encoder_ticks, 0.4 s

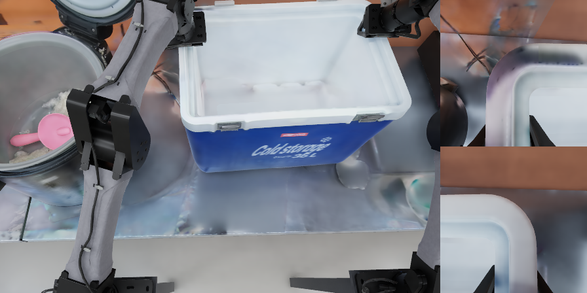R joints -2 143 142 -59 -4 -3, 598 -316 319, 49 7 -87, 5 -100 -5, 33. L joints -18 147 150 -64 -8 -21, 578 142 317, 49 -2 -87, 5 -100 5, 33. Camera 33 81 894, 40 -2 -92, -3 -100 1
2028,3676,3664,1374,1999,2009,33,1839,3724,3757,1323,1958,1813,33

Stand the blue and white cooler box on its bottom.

2029,3688,3690,1354,1999,2009,69,1840,3745,3802,1288,1958,1813,69
